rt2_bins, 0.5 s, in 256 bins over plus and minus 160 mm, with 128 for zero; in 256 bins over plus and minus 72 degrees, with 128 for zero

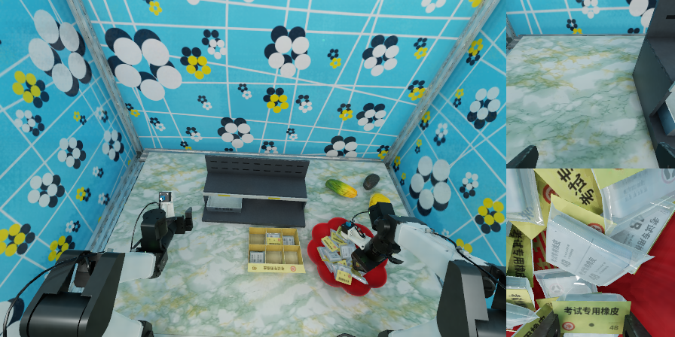R 253 -316 32, 2 4 -100, 54 -84 -3, 46. L 388 304 82, 92 2 -40, 3 -100 1, 93. Camera -51 45 797, 67 0 -74, 3 -100 3

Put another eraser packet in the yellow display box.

0 128 128 143 127 128 130 138 128 128 128 128 128 128 0
